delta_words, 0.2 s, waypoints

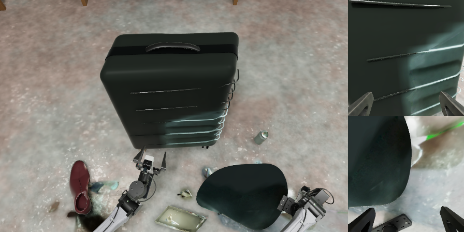R 518 1262 159, 5 99 10, 84 1 -55, 91. L -97 1057 375, 28 -11 95, 96 6 -28, 91. Camera 1436, -1 89 46, 100 1 0

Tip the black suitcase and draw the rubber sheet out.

R right 1 up 14 away 2 tipaway 3 ccw 1 tipright 2 open 1 L left 7 up 30 near 15 tipaway 5 tipright 3 open 1
